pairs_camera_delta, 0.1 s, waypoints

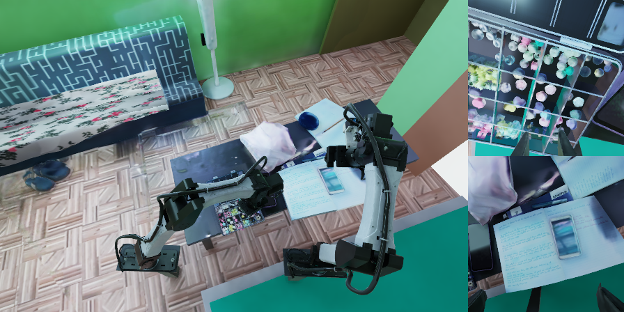R 348 8 793, 1 6 100, 100 1 -1, 92. L 70 217 981, 0 54 84, 81 -49 31, 22. Camera 993, -1 -52 -85

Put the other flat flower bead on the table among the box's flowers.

R: position x=+0 y=+0 z=+0 rotation rx=+0.1 ry=+0.0 rz=-0.2 | L: position x=+7 y=-16 z=-18 grip=+1
